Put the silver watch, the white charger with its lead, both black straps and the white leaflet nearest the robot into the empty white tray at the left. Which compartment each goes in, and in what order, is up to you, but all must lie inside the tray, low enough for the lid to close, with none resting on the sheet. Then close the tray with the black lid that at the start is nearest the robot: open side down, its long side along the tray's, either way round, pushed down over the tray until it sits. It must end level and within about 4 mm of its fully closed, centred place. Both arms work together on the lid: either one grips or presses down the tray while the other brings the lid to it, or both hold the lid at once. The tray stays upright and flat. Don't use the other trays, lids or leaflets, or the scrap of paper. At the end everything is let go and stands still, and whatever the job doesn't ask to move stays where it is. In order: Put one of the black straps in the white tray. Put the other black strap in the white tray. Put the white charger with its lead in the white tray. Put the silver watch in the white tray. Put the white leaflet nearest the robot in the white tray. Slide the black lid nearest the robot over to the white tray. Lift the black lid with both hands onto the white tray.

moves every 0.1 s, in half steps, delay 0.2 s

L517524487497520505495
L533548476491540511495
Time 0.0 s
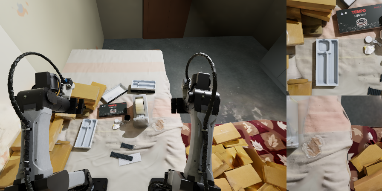C551 R549638346502586550600498500093 L421638346501588548600500498093

L558582453484570519492
L574594442486594524492
L584602436486608527492
L586604437486614527492
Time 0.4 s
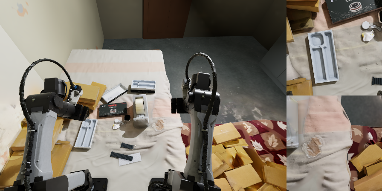C551 R549638346502586550600498500093 L427649342506592540597504477085

L584606441486616527492
L580610440485616529492
L575610440487614530492
L572610441487614530492
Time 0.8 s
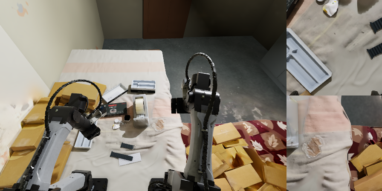C551 R549638346502586550600498500093 L442668330513597522567508426073

L566604444486606527492
L562602451486600527492
L546582465489578522492
L534562474493560516492
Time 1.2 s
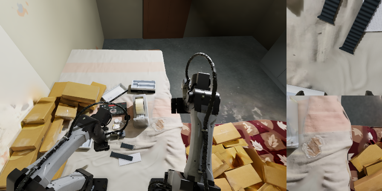C551 R549638346502586550600498500093 L456686319508600505511504401061

L514530488498534508492
L501514494497516505492
L491506495497506505494
L491504492495504504500
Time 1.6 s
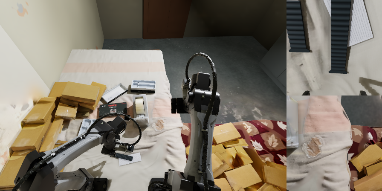C551 R549638346502586550600498500093 L463696316502600501480502402050

L490504489495502504500
L489504487494502506500
L489504487494502506500
L490504489495500504500
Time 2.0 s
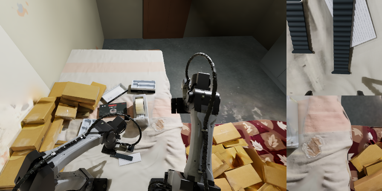C551 R549638346502586550600498500093 L463696317502600502478503402046

L493502489495500504500
L493502491
L496500495
hold
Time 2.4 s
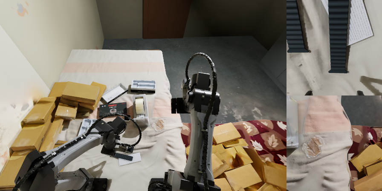C551 R549638346502586550600498500093 L462696316500600501478501402046

hold
hold
hold
L514522497
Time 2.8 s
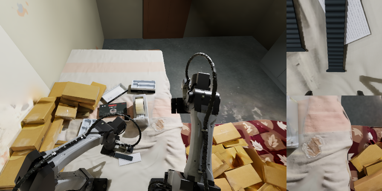C551 R549638346502586550600498500093 L462696315500600500478500402046

L526544492
L532560493
L536564503503494495500
L531550514508492491500
L525540520509492489500
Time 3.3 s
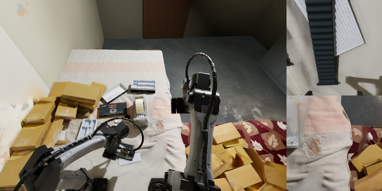C551 R549638346502586550600498500093 L463703311496600496475495403046

L523530520509494489500
L520526517508496491500
L520516514507496492500
L516508512507496492500
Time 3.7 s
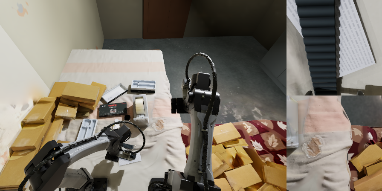C551 R549638346502586550600498500093 L464710312497600497477496403046

L515500514506496494500
L512500512503496495500
L511500509503496495495
L511498509503496495495
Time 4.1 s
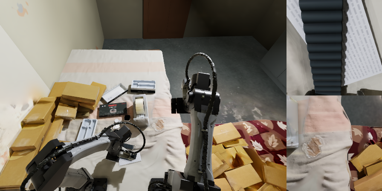C551 R549638346502586550600498500093 L465712312498600498477498403046

L510498506503498495492
L509498505502498497492
L505498503501498498492
L504498500501500498492
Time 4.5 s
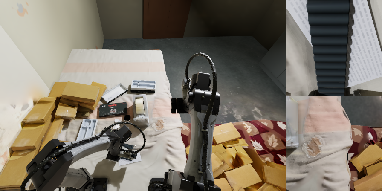C551 R549638346502586550600498500093 L466712313499600499478499402037

L502498501501500498492
L502498501501500498492
L502498501500500500492
L503498499498500499492
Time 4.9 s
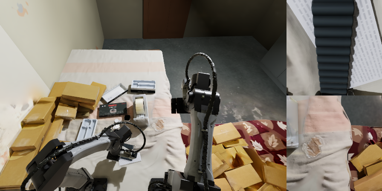C551 R549638346502586550600498500093 L466712314499600500479500402026

L503498499498500499492
L502498501498500499495
L503498499500500500495
L503498499500502500506
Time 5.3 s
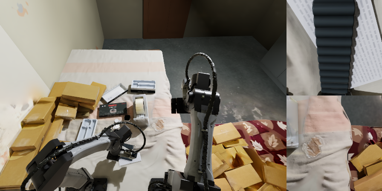C551 R549638346502586550600498500093 L466712314500600500479500402023

hold
hold
hold
hold
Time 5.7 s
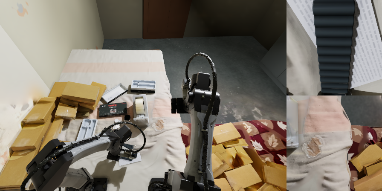C551 R549638346502586550600498500093 L466712314500600500479500402023

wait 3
L498464499
L498428499
L496384502501496498500
L489358498500494500500
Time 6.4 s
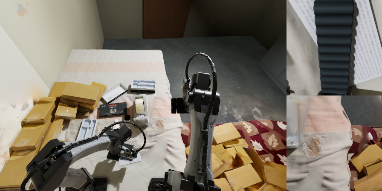C551 R549638346502586550600498500093 L467710314499600499479499402023

L445388507496454502500
L401426518490416506500
L363472530486378508500
L363490539490364506500
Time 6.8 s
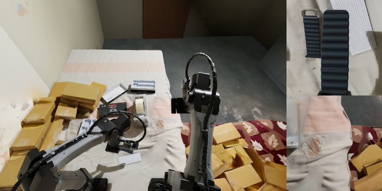C551 R549638346502586550600498500093 L466689319504600504489504401023

L372496547496358502500
L377496557499356502500
L381498564499354502500
L381500567499354502500
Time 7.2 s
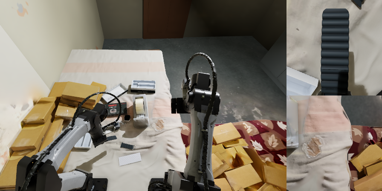C551 R549638346502586550600498500093 L441687327501600499565499424023

L399524556502376501500
L419546547503396502500
L454566531505434503500
L479576520505462503500
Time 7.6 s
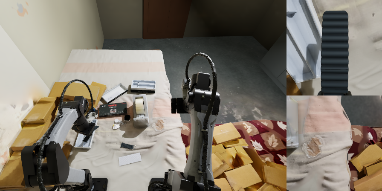C551 R549638346502586550600498500093 L425689335501600497597499475023

L492558509503482502500
L491532511505490503500
L492514514508492502500
L491510507505494503500
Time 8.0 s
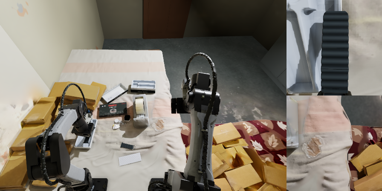C551 R549638346502586550600498500093 L422697337501600497600499494023

L493510500
L494510499
L495508497
L494504499
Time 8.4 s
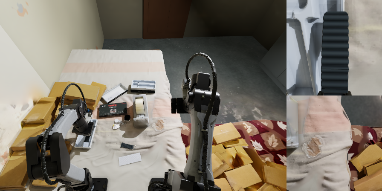C551 R549638346502586550600498500093 L422698338501600499600499495023

L494502499
L494500499
hold
hold
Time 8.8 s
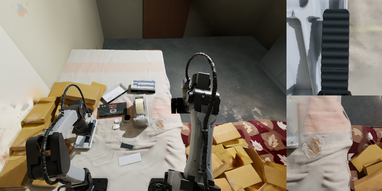C551 R549638346502586550600498500093 L421699338501600500600499497023

hold
L496510500
L491522499
L490530501
L489534503500504500500
L494534506500510500500
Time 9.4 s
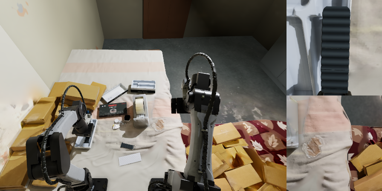C551 R549638346502586550600498500093 L420701337500600500600500498023

L497532505500516500500
L499522506500514500500
L499514506500510500500
L499508506500508500500
